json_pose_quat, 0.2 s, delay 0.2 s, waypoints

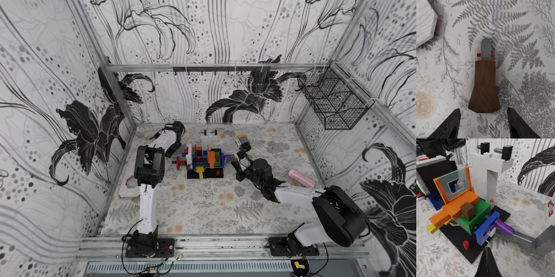R 336 -68 142, 72 60 -35, 64 -77 -1, 0. L 484 287 41, 22 34 -92, 84 -54 0, 54. Camera -129 58 895, 64 0 -77, -1 -100 -1
{"right": {"position": [0.336, -0.068, 0.142], "rotation": [0.198, -0.772, -0.279, -0.535], "gripper": 0.000}, "left": {"position": [0.484, 0.287, 0.041], "rotation": [0.097, -0.859, -0.470, -0.180], "gripper": 0.054}}

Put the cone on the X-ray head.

{"right": {"position": [0.337, -0.068, 0.142], "rotation": [0.200, -0.771, -0.282, -0.535]}, "left": {"position": [0.486, 0.290, 0.026], "rotation": [0.095, -0.864, -0.462, -0.178], "gripper": 0.051}}
